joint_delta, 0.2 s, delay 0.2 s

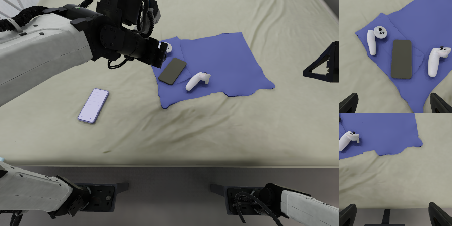R joints -13 79 100 -85 -6 -12, 278 -337 308, 45 0 -89, 1 -100 0, 93. L joints -26 101 89 -33 0 0, 443 70 208, 63 -31 -72, -44 -90 0, 93. Camera 72 7 531, 42 0 -91, 2 -100 0

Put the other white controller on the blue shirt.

R500500500500500500501 L496489490495499502501
